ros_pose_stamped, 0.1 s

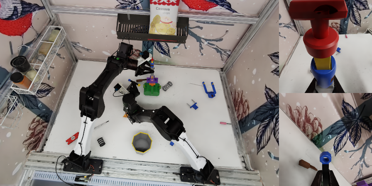R 484 87 110, 100 -6 -2, -2 -56 82, 8. L 491 -21 248, 1 -95 -31, -100 0 -3, 18. Camera -92 14 935, 53 3 -85, 8 -100 1
right_pose: {position: {x: 0.4839, y: 0.0867, z: 0.1103}, orientation: {x: 0.641, y: 0.315, z: 0.610, w: 0.344}}
right_gripper: {position: 0.0081}
left_pose: {position: {x: 0.4910, y: -0.0205, z: 0.2480}, orientation: {x: 0.565, y: -0.579, z: 0.426, w: 0.406}}
left_gripper: {position: 0.0180}

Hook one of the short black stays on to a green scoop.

right_pose: {position: {x: 0.4817, y: 0.0884, z: 0.1018}, orientation: {x: 0.636, y: 0.330, z: 0.613, w: 0.334}}
right_gripper: {position: 0.0000}
left_pose: {position: {x: 0.4903, y: -0.0214, z: 0.2320}, orientation: {x: 0.582, y: -0.588, z: 0.397, w: 0.397}}
left_gripper: {position: 0.0048}
